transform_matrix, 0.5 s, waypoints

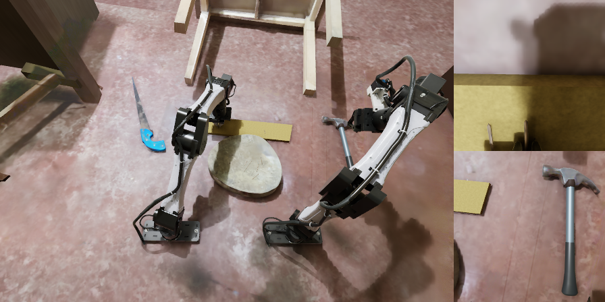R 281 -391 308, 48 1 -88, 2 -100 -1, 71. L 460 65 30, 3 1 -100, -7 -100 -1, 5. Camera -162 40 915, 48 -1 -88, 2 -100 2
right matrix: 0.876 0.015 0.482 0.281 0.009 -1.000 0.014 -0.391 0.482 -0.008 -0.876 0.308; gripper: 0.071
left matrix: 0.997 -0.072 0.030 0.460 -0.073 -0.997 0.010 0.065 0.029 -0.012 -1.000 0.030; gripper: 0.005

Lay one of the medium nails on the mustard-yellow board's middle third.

right matrix: 0.836 0.381 0.394 0.265 0.413 -0.911 0.005 -0.332 0.361 0.159 -0.919 0.268; gripper: 0.021
left matrix: 0.999 -0.021 0.048 0.459 -0.022 -1.000 0.009 0.071 0.048 -0.010 -0.999 0.061; gripper: 0.017
